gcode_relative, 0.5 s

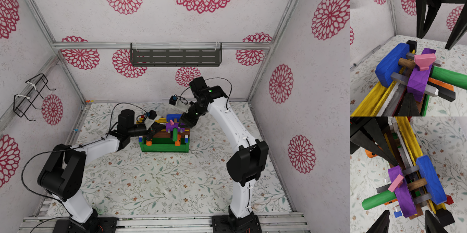R 381 -87 247, 18 49 -85, 92 -39 -3, 49. L 389 6 195, 34 -90 -29, -94 -35 -2, 0. Camera -117 -51 881, 64 0 -77, -1 -100 -1

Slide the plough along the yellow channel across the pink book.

T1 G91 G1 X0.0 Y0.0 Z0.0 A0.0 B0.0 C0.0 S49.9
T2 G91 G1 X-0.1 Y0.4 Z-0.3 A0.0 B0.2 C-0.1 S0.0
